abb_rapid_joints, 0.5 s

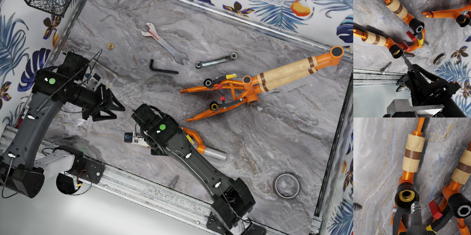R joints 64 109 98 -74 3 -44, 174 33 137, 7 6 -100, 95 30 8, 20. L joints 0 69 70 -83 45 -46, 195 187 235, 9 -70 -70, 65 -50 58, 39. Camera 15 -73 1181, 23 8 -97, 35 -94 0
T_ROB_R: MoveAbsJ [64.0,108.8,98.1,-74.3,2.8,-44.1], vmax, fine, tool0;
T_ROB_R: g_MoveTo 19.9;
T_ROB_L: MoveAbsJ [0.0,68.6,69.8,-83.1,45.0,-45.8], vmax, fine, tool0;
T_ROB_L: g_MoveTo 39.0;

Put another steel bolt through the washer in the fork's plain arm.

T_ROB_R: MoveAbsJ [64.0,109.0,98.4,-75.2,1.2,-45.4], vmax, fine, tool0;
T_ROB_R: g_MoveTo 0.0;
T_ROB_L: MoveAbsJ [0.1,69.4,69.9,-83.0,43.7,-46.2], vmax, fine, tool0;
T_ROB_L: g_MoveTo 39.8;
